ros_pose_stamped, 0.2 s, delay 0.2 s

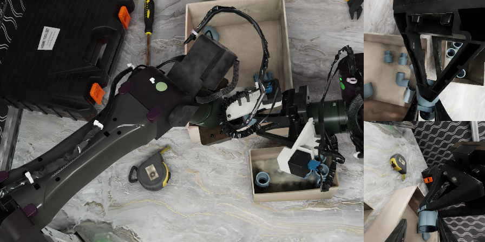R 264 -25 167, 2 96 -28, 40 24 88, 42. L 269 14 170, 16 -46 -87, -98 -20 -8, 22. Camera -1 -5 868, 35 16 -92, 6 -99 -15
right_pose: {position: {x: 0.2642, y: -0.0252, z: 0.1669}, orientation: {x: -0.170, y: -0.780, z: -0.591, w: 0.117}}
right_gripper: {position: 0.0419}
left_pose: {position: {x: 0.2689, y: 0.0142, z: 0.1701}, orientation: {x: 0.742, y: -0.620, z: 0.218, w: 0.128}}
left_gripper: {position: 0.0225}

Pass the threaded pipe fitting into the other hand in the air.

right_pose: {position: {x: 0.2729, y: -0.0196, z: 0.1695}, orientation: {x: -0.166, y: -0.781, z: -0.593, w: 0.105}}
right_gripper: {position: 0.0427}
left_gripper: {position: 0.0119}
